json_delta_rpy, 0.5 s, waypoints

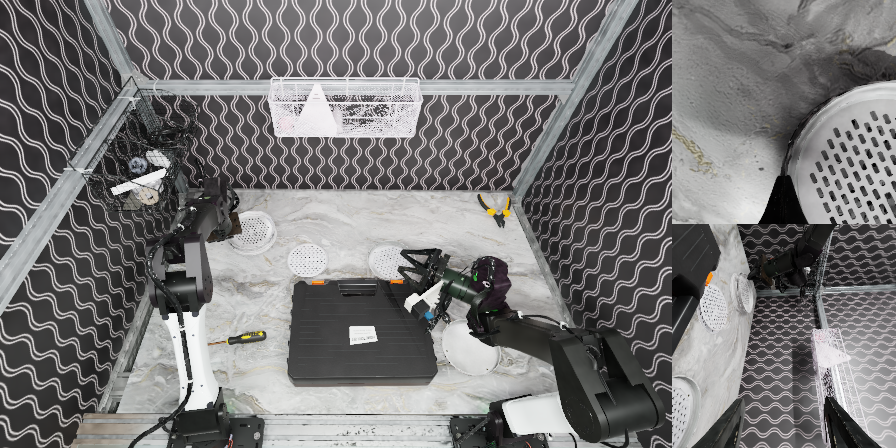R 321 -113 200, 50 87 -3, 5 1 100, 61. L 526 382 45, 40 15 -91, 34 -94 0, 3. Camera -123 48 879, 64 0 -77, 0 -100 0

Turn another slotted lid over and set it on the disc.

{"right": {"position": {"x": 5.0, "y": 3.7, "z": 8.5}, "rotation": {"roll": 0.4, "pitch": -1.8, "yaw": -0.4}}, "left": {"position": {"x": -23.8, "y": -46.1, "z": 65.6}, "rotation": {"roll": 0.1, "pitch": 0.3, "yaw": -2.0}, "grip": 0.00}}
